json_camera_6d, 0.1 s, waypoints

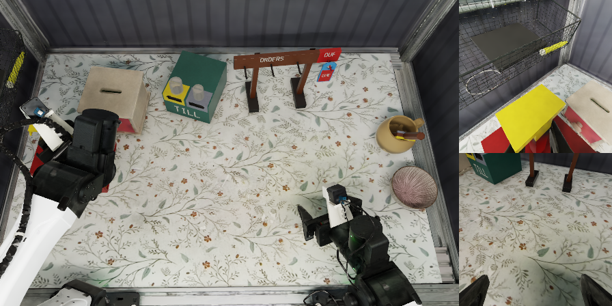R 215 121 844, -31 -54 78, 93 -32 15, 91. L -355 -42 707, -72 -41 56, 65 -67 35, 21. Camera 928, 1 -40 -92
{"right": {"position": [0.215, 0.121, 0.844], "rotation": [-0.175, -0.775, -0.607, 0.934, -0.325, 0.146], "gripper": 0.091}, "left": {"position": [-0.355, -0.042, 0.707], "rotation": [-0.233, -0.618, -0.751, 0.653, -0.672, 0.350], "gripper": 0.021}}

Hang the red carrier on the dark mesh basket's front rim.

{"right": {"position": [0.216, 0.120, 0.844], "rotation": [-0.170, -0.779, -0.603, 0.936, -0.319, 0.147], "gripper": 0.091}, "left": {"position": [-0.374, -0.046, 0.683], "rotation": [-0.238, -0.553, -0.798, 0.639, -0.708, 0.300], "gripper": 0.000}}
